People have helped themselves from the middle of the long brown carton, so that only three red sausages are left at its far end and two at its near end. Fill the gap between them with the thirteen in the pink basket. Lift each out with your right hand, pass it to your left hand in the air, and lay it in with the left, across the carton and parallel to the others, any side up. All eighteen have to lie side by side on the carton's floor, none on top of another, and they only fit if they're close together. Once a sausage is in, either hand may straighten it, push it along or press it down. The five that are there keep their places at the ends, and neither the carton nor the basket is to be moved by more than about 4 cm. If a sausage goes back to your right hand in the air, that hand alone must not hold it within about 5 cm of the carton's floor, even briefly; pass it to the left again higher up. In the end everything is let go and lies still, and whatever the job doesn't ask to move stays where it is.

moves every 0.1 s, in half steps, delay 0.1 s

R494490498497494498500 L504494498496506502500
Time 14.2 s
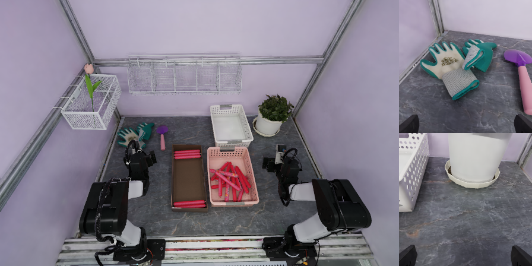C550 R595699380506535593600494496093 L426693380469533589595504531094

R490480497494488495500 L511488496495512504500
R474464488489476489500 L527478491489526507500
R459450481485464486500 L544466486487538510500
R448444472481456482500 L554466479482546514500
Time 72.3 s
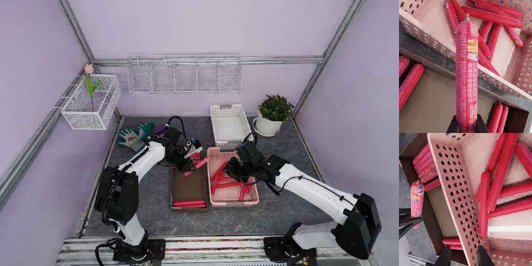C550 R528682346458584534579553468027 L495690354562578498542465416016

R522506502491524453500 L446530511517534524500
R529506502491526453500 L451528505517534524500
R533508500491528450500 L456524501519534525500
R534506499491528450500 L459520501518534526500
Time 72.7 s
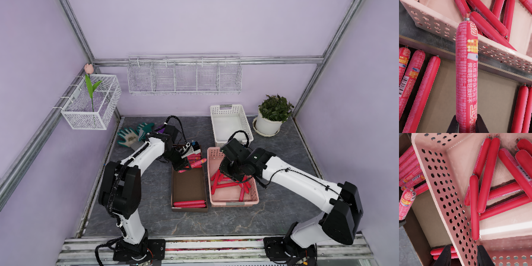C550 R527682347478592533586535462027 L489694358553585499530480407016

R535506497492528448500 L463518502518534526500
R532506497492526448500 L467516500518534526500
R531504499492526445500 L472514496518532526500
R528502499494522455500 L477512490511526521500
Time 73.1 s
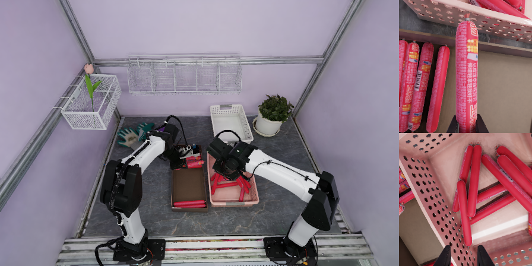C550 R525683348500595531587515454027 L484696360542591502517494402016

R527500498495518464500 L486508489506518515500
R528498497497516472500 L490504487501514511500
R523494500497514478500 L493502487499510507500
R522496497499512482500 L494500488498506506500
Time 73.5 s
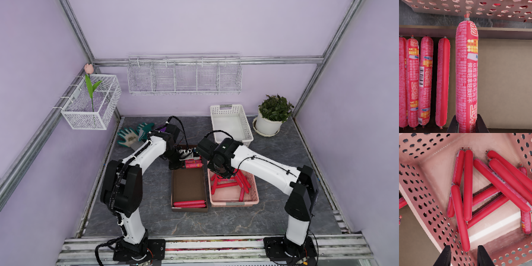C550 R524684349512595529586505449027 L483697361536593503509500400016

R524496496499510484500 L495500486495502504500
R525494494500508487500 L497500485
R522494497500506490500 L497500485494500501500
R521496499500506490500 L497502485494500501500
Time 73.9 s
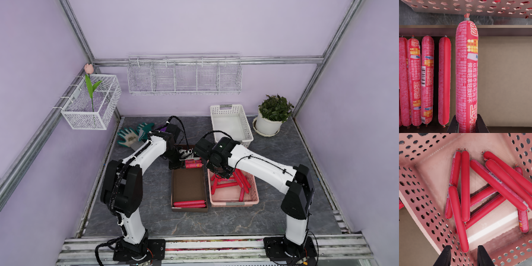C550 R525684349514595528585503448027 L483697361535593504508501400016

R520496498500506490500 L497502485
R517496498502506491500 L497500488
R513498500501504493500 L499500489
R508500499 L499500492
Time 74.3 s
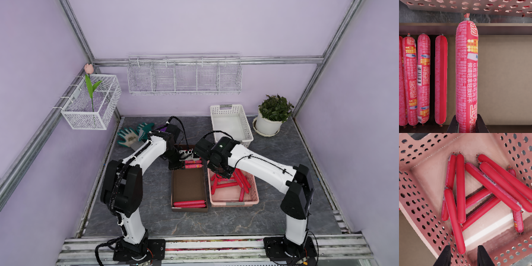C550 R527684348519594529584500446027 L482697360535594502507499400016

L499500494
L501500496
hold
L501496498
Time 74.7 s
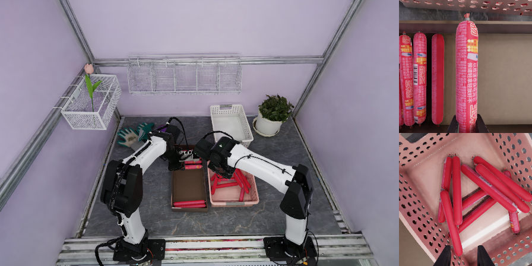C550 R528684348520594528584498446027 L482698359535594501507498400016

L502494501
L502494501
L502494501
L502496501
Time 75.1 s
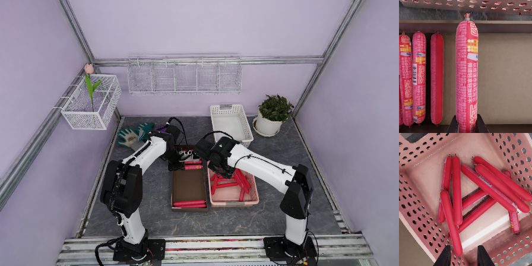C550 R528684348520594528584498446027 L482698359535594501507499400016

hold
hold
hold
R489506507499498504495 L504508511
R483510512501496506495 L504518521
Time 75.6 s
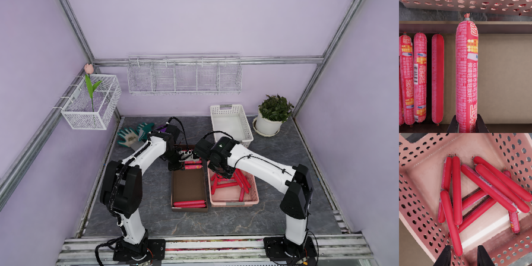C550 R528684348520594528584498446026 L482698359535594502507499400016

R477522520500492510500 L506538535
R475534526499488514500 L506560548
R479550530496486518500 L504578544
R487568530494484518500 L501582534
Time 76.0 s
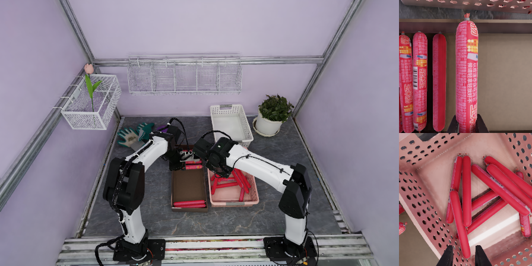C550 R524687351515594530586503449023 L483704362534594500507497400016

R490570533495482519500 L500568520
R485564532497482523500 L497560508
R482552526499480524500 L496544505
R480540525499480527500 L496532505
